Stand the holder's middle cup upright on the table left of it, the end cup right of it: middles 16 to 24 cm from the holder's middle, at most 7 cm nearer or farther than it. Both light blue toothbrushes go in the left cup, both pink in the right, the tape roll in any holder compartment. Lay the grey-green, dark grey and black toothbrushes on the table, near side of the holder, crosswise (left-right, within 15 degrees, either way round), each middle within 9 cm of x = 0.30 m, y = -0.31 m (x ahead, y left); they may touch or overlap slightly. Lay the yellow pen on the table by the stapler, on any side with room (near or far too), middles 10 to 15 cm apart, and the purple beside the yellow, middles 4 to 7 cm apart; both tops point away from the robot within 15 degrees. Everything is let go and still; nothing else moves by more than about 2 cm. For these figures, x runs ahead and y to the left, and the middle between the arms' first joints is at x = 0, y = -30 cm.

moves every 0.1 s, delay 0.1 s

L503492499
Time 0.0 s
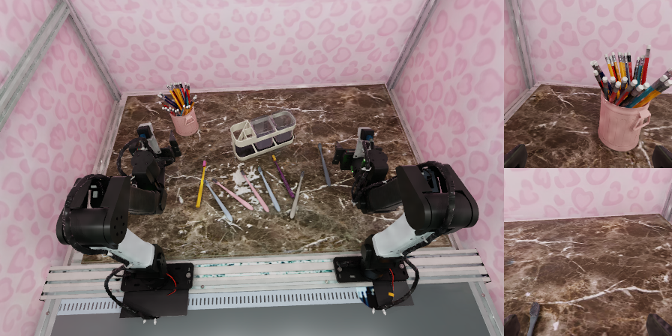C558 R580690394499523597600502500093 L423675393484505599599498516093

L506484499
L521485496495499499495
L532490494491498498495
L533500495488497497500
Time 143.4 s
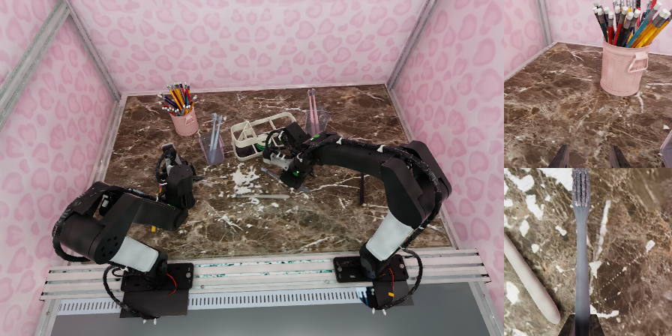C558 R523704366476596514545499589010 L435689379465522591593501536031

R462502502499471502491
R468506500499473503491
R475506498498477503491
R483506498499483503491
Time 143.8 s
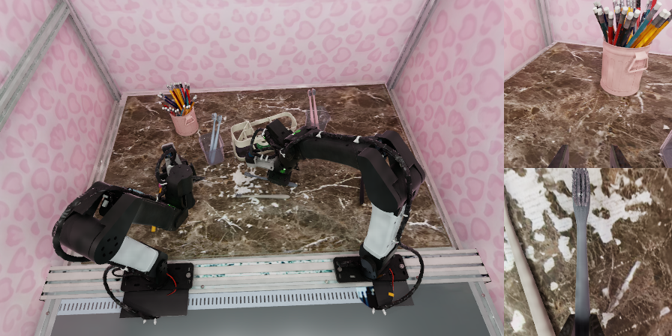C558 R514708367474596506522500597010 L435689379465522591593501536031

R486505498499487504491
R489505498500489504491
R490505498500491504491
R491505498499492504491
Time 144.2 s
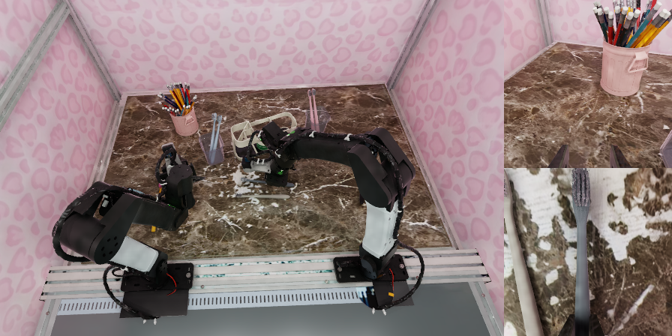C558 R512710367474596504514499599010 L435689379465522591593501536031

R492506497499493503491
R493507496498493503491
R494507496498494503491
R494505495498495503491
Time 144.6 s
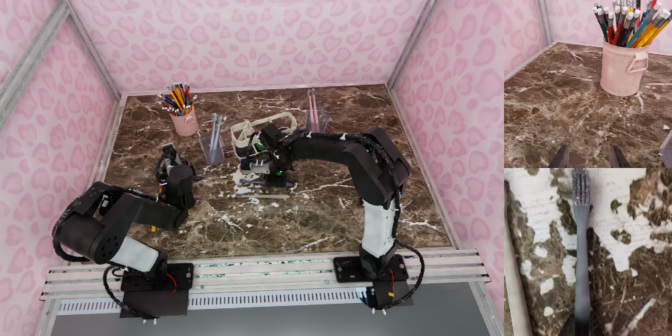C558 R511713368473596504510499599010 L435689379465522591593501536031

R495502495498496503491
R496500495498496503491
R496500495498496503491
R496500494497497503491
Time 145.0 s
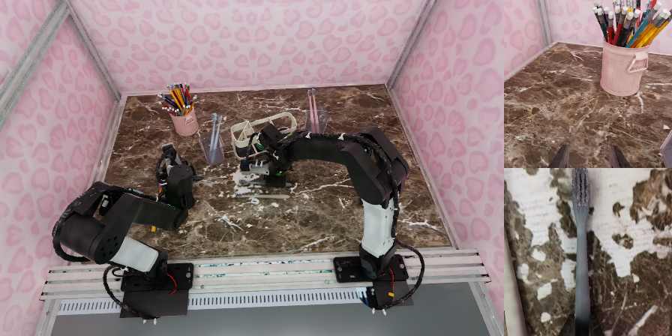C558 R511713368472596504508498600010 L435689379465522591593501536031

R497500494497497502491
R497500494497497502491
R497500494497497502491
R497500494497497502491
R497500494497498502491
R497500495497498502491
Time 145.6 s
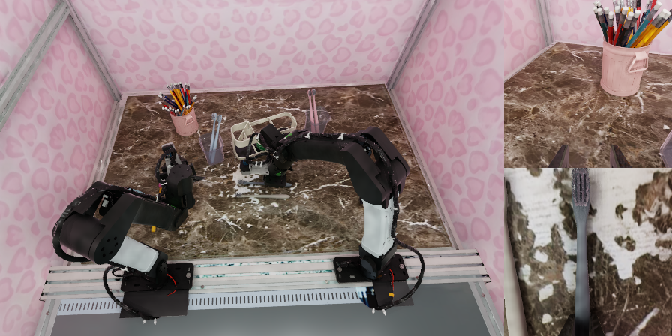C558 R510714367472596503507499600010 L435689379465522591593501536031

R498499496
R499499497
R500499498
R500499498
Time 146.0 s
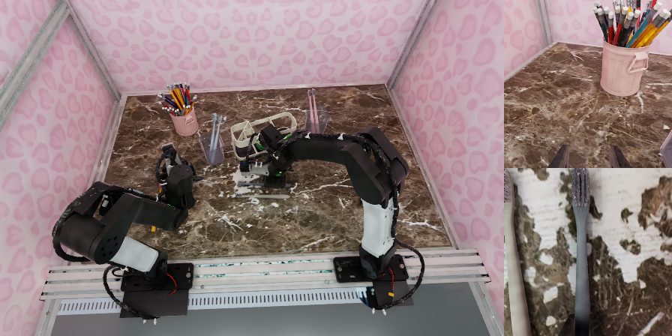C558 R510714367471596502506500600010 L435689379465522591593501536031

R499499498
R500499498
hold
hold
hold
R500499498
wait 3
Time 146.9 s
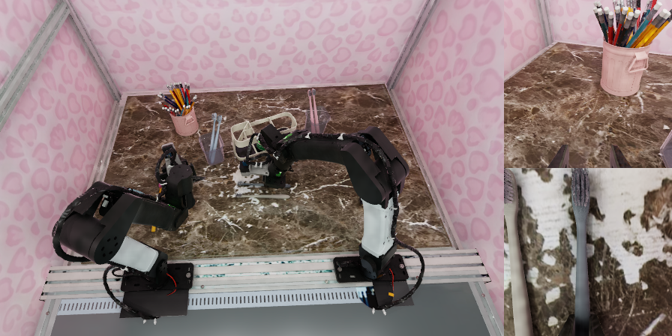C558 R510714366470595501506501600010 L435689379465522591593501536031

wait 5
R500499501501500500515
R500499501501500500515
R501482501501503500512
R502466501500505500500
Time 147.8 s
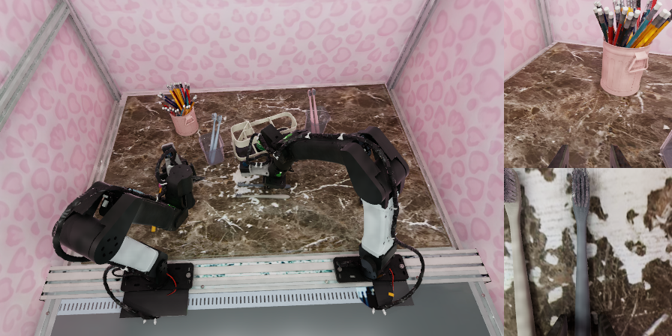C558 R510714366470595500506501600023 L435689379465522591593501536031

R510453502500513500500
R517443504502521501500
R531448503502526500500
R541458503500529498500
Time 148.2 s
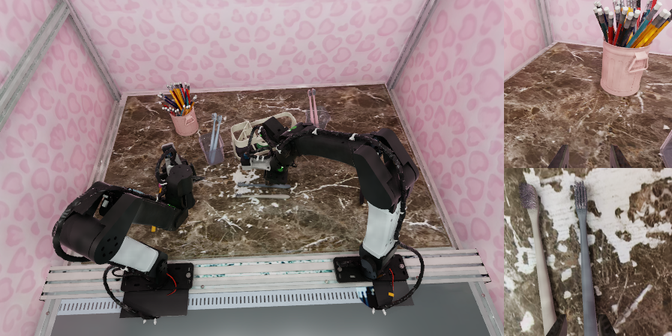C558 R512703366470595502515503599023 L435689379465522591593501536031

R548472502499530497505
R551482498498530496505
R539490496498523496500
R538490498499523496500
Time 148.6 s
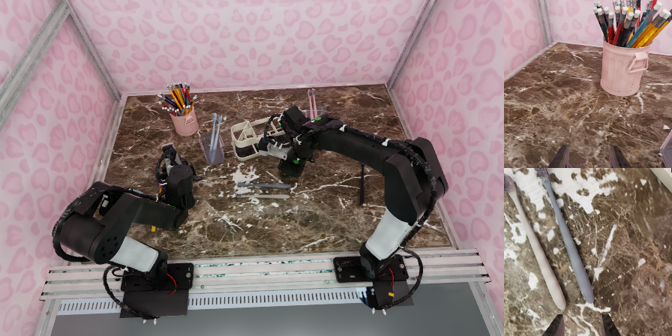C558 R525694367472596508541504591027 L435689379465522591593501536031

R540491500500524497500
R535492499501520497500
R539491500501521497500
R541492501501523497500
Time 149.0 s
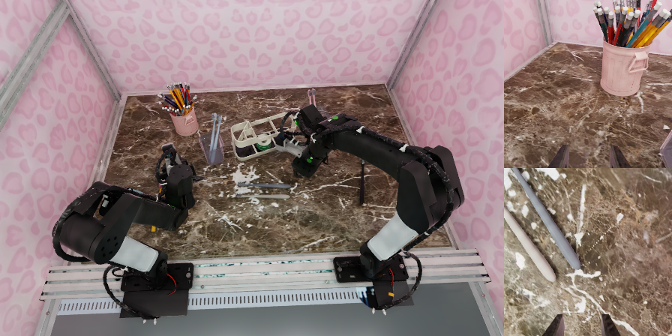C558 R536692367476596512560505580027 L435689379465522591593501536031

R534495500501519498500
R538495500501521497505
R541495500501522497505
R534496499502518497500
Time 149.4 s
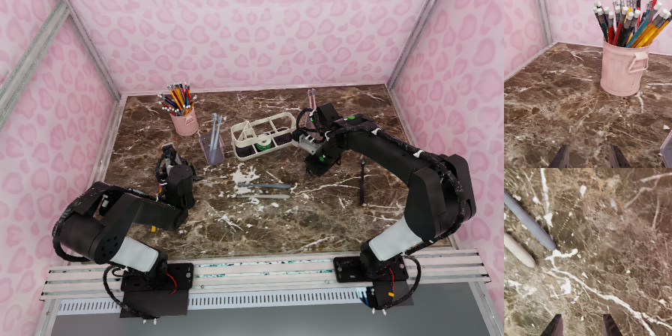C558 R546691367479597514573506568030 L435689379465522591593501536031

R538496499502521497500
R541497499501522497500
R534498499501519497500
R538499500501520497500
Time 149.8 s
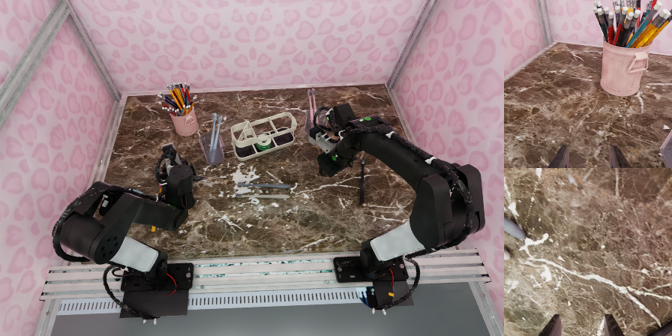C558 R557691367484597517585505553031 L435689379465522591593501536031

R540500499501522497500
R533500498501518497500
R537501499501520497505
R539503499501521497505
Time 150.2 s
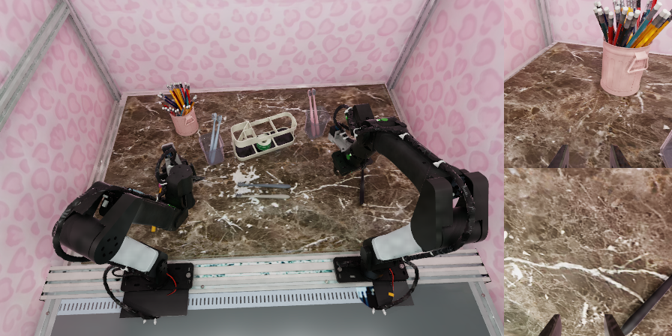C558 R568692367488598518593505535032 L435689379465522591593501536031

R532502498501518497500
R536505499502520497500
R536507501502521496500
R531506501502518496500
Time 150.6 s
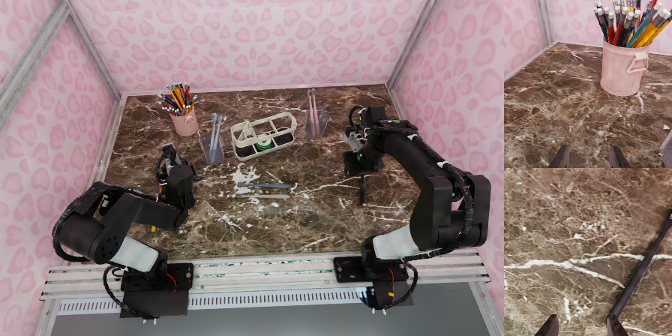C558 R579695366492598517599505515036 L435689379465522591593501536031

R530510502503518496500
R526514503503517496500
R525517502502517496500
R522512504502514496500
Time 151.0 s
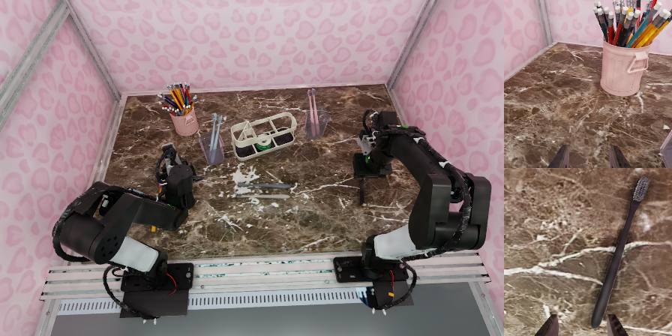C558 R585698366496598518600504501036 L435689379465522591593501536031

R516512505502512496500
R513512504502511496500
R511513503501511496500
R511512502501511496500
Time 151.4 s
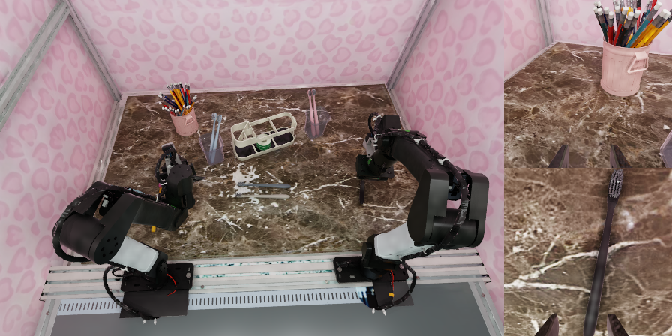C558 R588702366498598518599504491036 L435689379465522591593501536031

R511511503501510496500
R511510502501509496500
R511510502501509496500
R510509502501508496500
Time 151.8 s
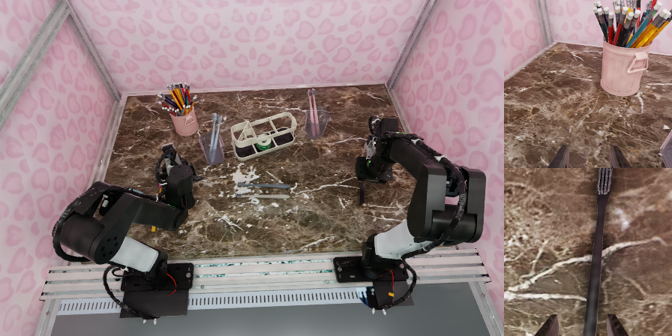C558 R589705367499598518599503485036 L435689379465522591593501536031

R509506501501507496500
R508503501501506496500
R508502501501505496500
R508501501501504496500
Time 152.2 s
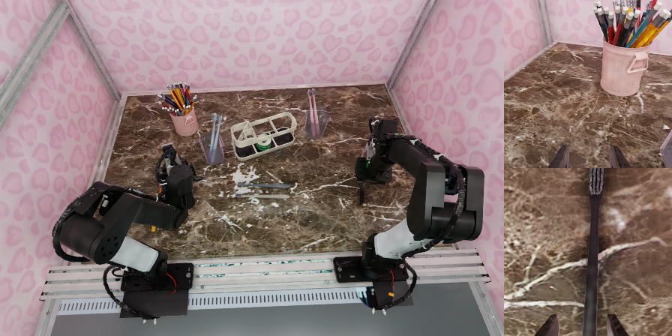C558 R590707367500598518598503481036 L435689379465522591593501536031

R507502500501503496500
R507502500501503496500
R507502500501503496500
R507501500501503496500
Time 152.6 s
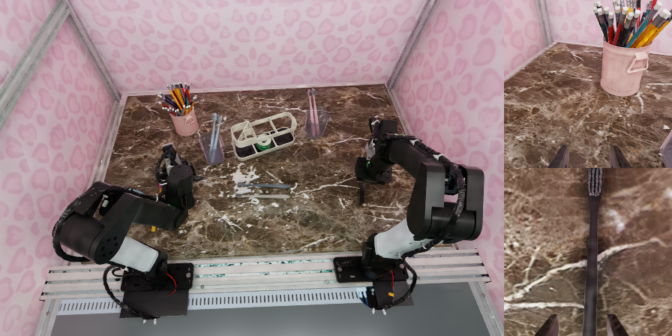C558 R590707367500598518598503481036 L435689379465522591593501536031

R507501500501503496500
R507501500501503496500
R507501500501503496500
R507501500501503496500
R507501499500503496500
R506500500500503497500
R504499500
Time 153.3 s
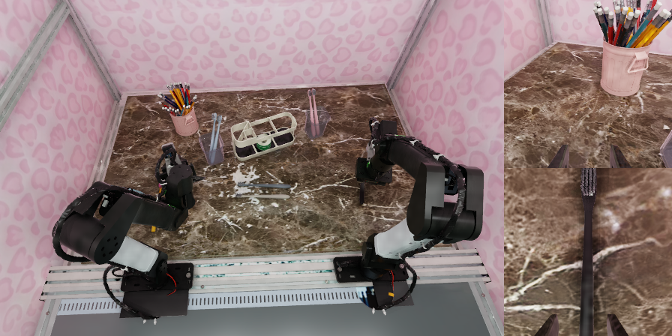C558 R591707367502598518598501480036 L435689379465522591593501536031

R503499501
R503499501
R503499501
R503499501
R503499501
R503499501
R502499501
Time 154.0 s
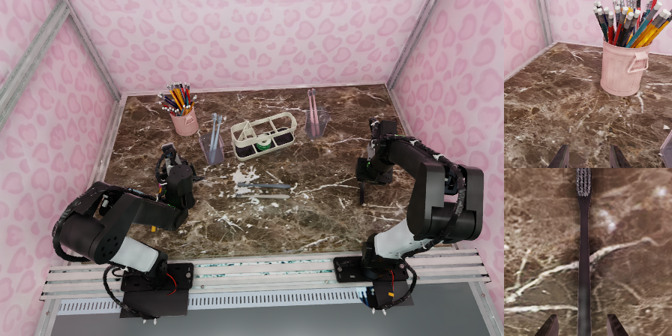C558 R591707367503598518598501479036 L435689379465522591593501536031

hold
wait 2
R500501501
R500504500
R500507500
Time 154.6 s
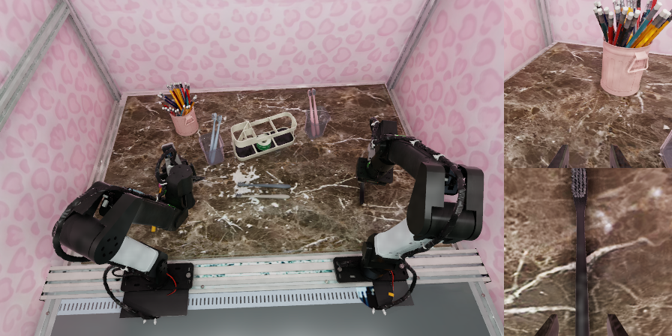C558 R592707367504598519598500478036 L435689379465522591593501536031

R499510499
R499511498
R499512499
R500512499
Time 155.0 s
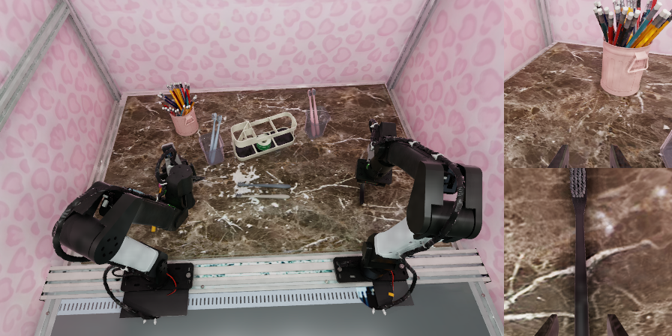C558 R592709367504598519598500478036 L435689379465522591593501536031

R500512500
R500511499
R499511500
R499511500
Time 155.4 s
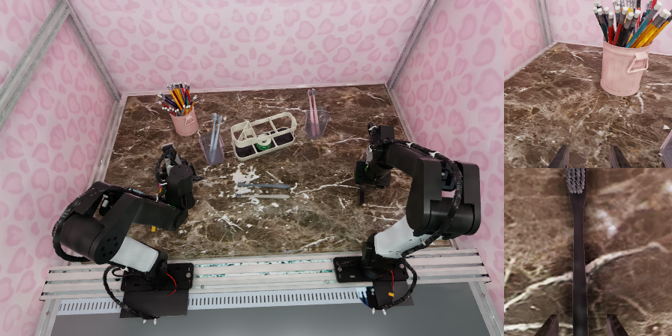C558 R592713367504598518598500478036 L435689379465522591593501536031

R499512500
R500512499
R500500500
hold
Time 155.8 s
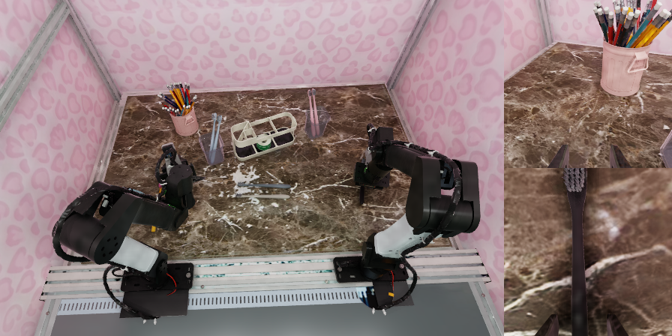C558 R592714367504598519598500478036 L435689379465522591593501536031

R500499500
hold
R500499500500500500464
R500499500500500500464
R500499499500500500484
R500499500500500500490
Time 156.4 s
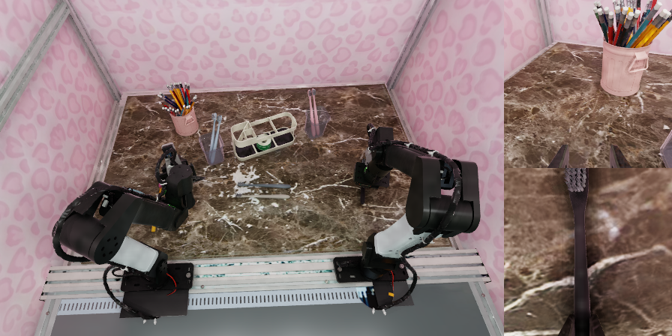C558 R592714367504598519598500478010 L435689379465522591593501536031

R500499499500500500490
R500499500500500500490
R498482500500497500490
R496466500500494500490
R487454503501485500490
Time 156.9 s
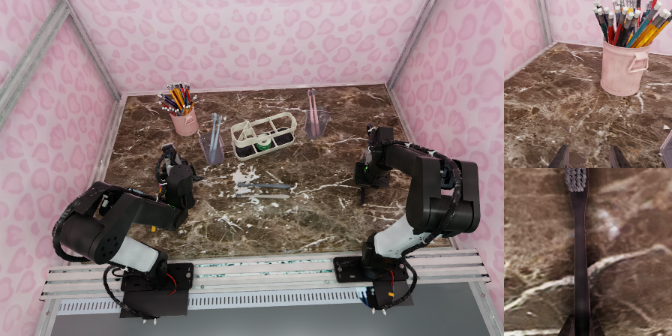C558 R592713367504598518598500478010 L435689379465522591593501536031

R478451505501478500490
R464463501499472500490
R456474497497470501490
R466484494497478501490
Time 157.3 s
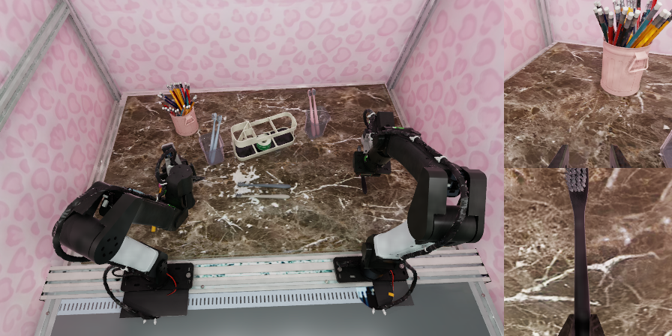C558 R584699370502598521600498500011 L435689379465522591593501536031

R466487498498478502490
R463487502500477502490
R467488503501480502490
R463492504500479502490
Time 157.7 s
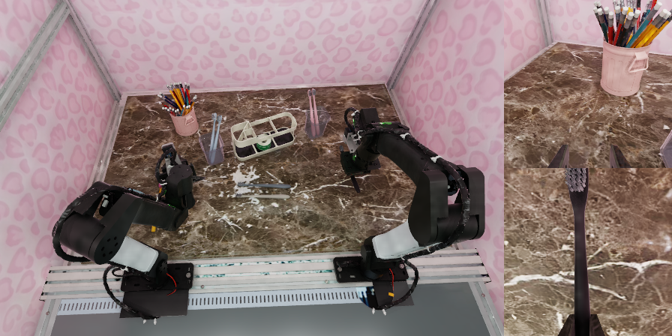C558 R575697369498598519598498518011 L435689379465522591593501536031

R460496504499477501490
R465497503499480502490
R463498504499479502490
R461498505499477502490
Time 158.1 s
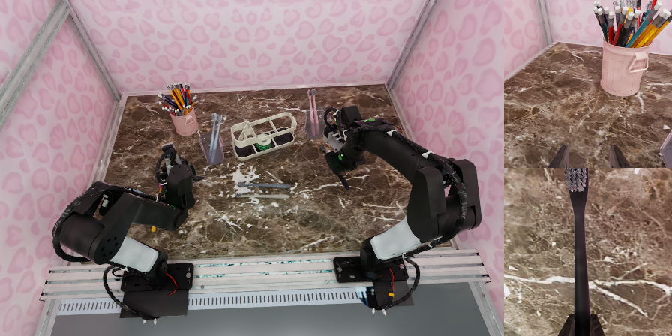C558 R564696370495598518593498538011 L435689379465522591593501536031

R466498505500480502490
R462499504500478502490
R460500505500477502490
R464499506500480502490
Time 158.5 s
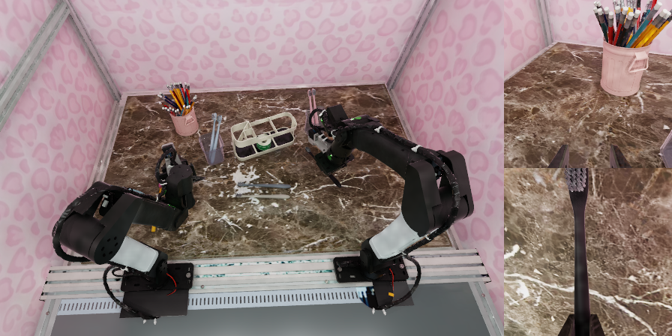C558 R554697371492598515583498555011 L435689379465522591593501536031

R461500506500478503490
R459500505500477503490
R464499504500480503490
R460500504500478503490
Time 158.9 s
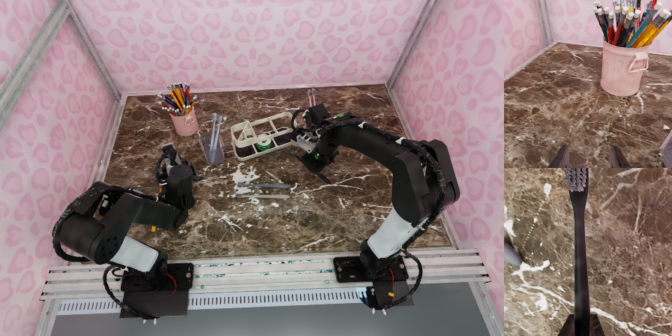C558 R543698373489599513571498571011 L435689379465522591593501536031

R458501504500476503490
R464500504500479503490
R460502502499477503490
R459503502499476503490
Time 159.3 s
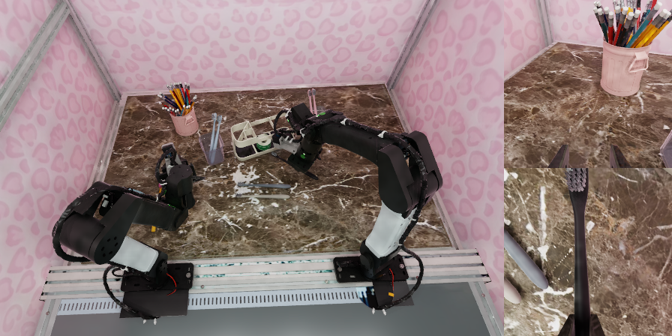C558 R535699375487598511558498581011 L435689379465522591593501536031

R464502502499479503490
R462505499498477502490
R460507499498476502490
R465506500498479502490
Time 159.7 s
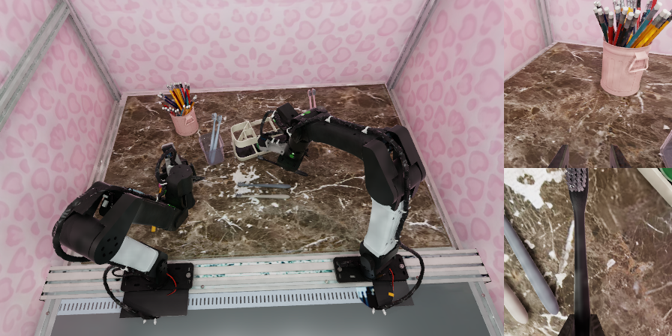C558 R523701377485598509539498592011 L435689379465522591593501536031

R467510497498479502490
R472512497498480502490
R471512498498480503490
R475510496498483503490
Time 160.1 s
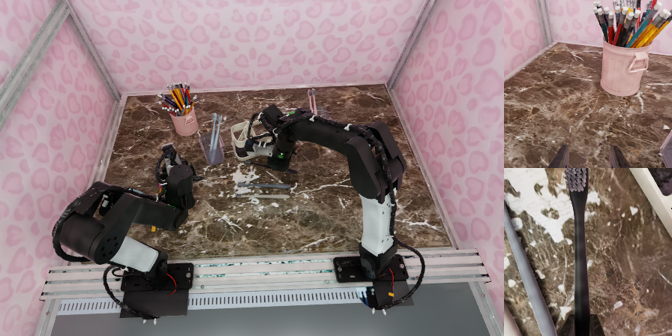C558 R515706378484599506523498597011 L435689379465522591593501536031

R482510495498486503490
R486509496498489503490
R488510496498491503490
R488511496498492503490
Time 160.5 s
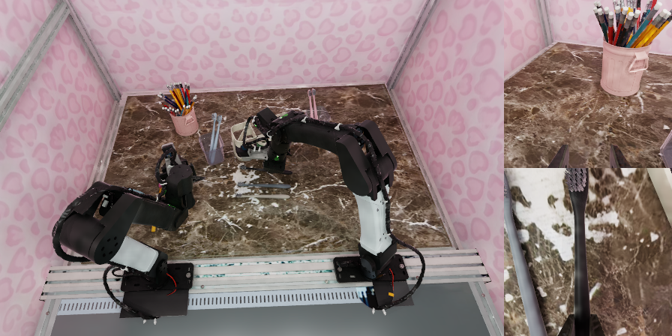C558 R513709377484599503515499599011 L435689379465522591593501536031

R488510496499492503490
R489510495498493503490
R490512493498493503490
R491513492497493502490
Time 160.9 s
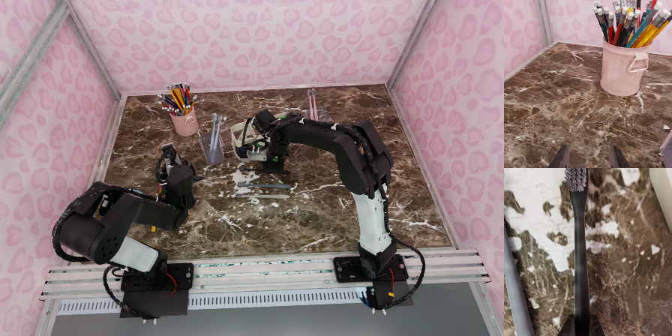C558 R512711379483598504512498599011 L435689379465522591593501536031

R492511491497494502490
R493509490496494501490
R494506490496495502490
R494505489496495502490
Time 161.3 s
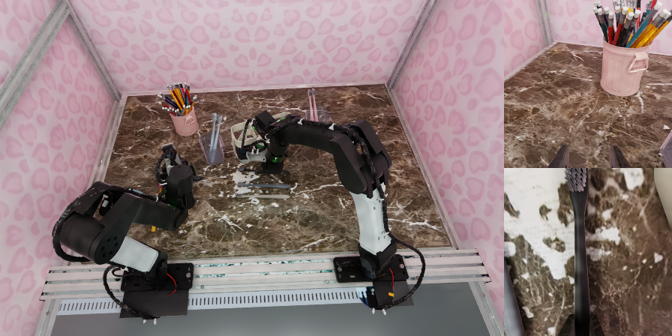C558 R511712379482598504509497600011 L435689379465522591593501536031

R494505490496496502490
R494505490496496501490
R494505490496496501490
R495505490496496501490
R494505490496496501490
R494505490496496501490
R494505490496496501490
R494504491497496502490
R494504491497496502490
R495504492497497502490
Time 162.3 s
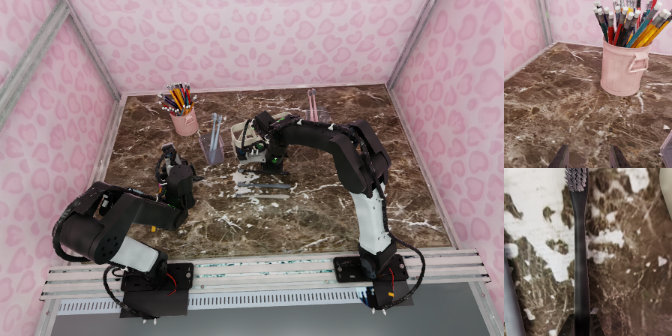C558 R511713379482598504508498600011 L435689379465522591593501536030

R496504492497497501490
R497504492497497501490
R497504492497497501490
R497504492497498501490
R497504492497498500490
R497504492497498500490
R497504493497498500490
R497504494497498501490
R497503494498498501490
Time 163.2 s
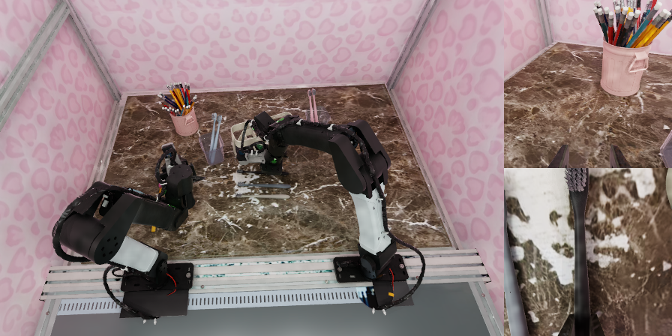C558 R510713378482598503507498600011 L435689379465522591593501536030

R497502495498498501490
R497502494498498501490
R498502494498498501514
R498502494498498501514
R498486493498498501512
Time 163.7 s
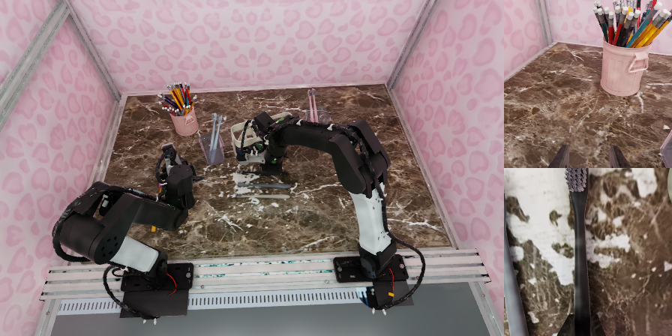C558 R510713378482598503507498600022 L435689379465522591593501536030

R499471493497498501500
R504454487498498501510
R508440482499498502510
R519438469499498502515
